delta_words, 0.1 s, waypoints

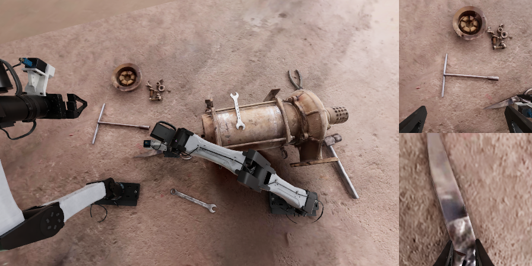R -161 759 122, -38 92 -1, 1 1 100, 28. L -415 461 214, 2 88 48, 100 0 -5, 95. Camera 774, -2 97 25, 100 2 0

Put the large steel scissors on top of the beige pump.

R left 6 up 49 away 2 close 28 L right 0
